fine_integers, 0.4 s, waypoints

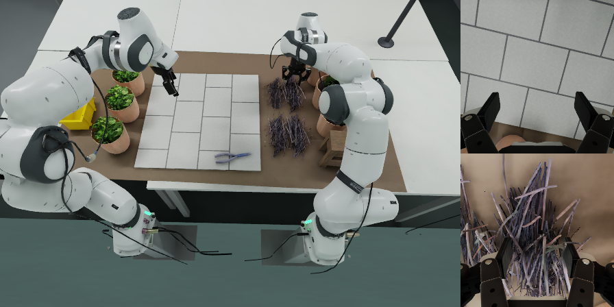R 678 -304 32, -21 1 -98, -7 -100 0, 58. L 462 231 232, 6 -20 -98, -97 -24 -1, 87. Camera -239 -29 1036, 45 2 -89, 5 -100 0
67790,-30377,3209,-31190,1111,3255,5775,46228,23124,23155,23683,-18555,2513,8695

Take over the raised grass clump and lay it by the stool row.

67841,-30320,3252,-31149,1262,3260,7120,46293,23176,23166,23544,-18631,2521,8750
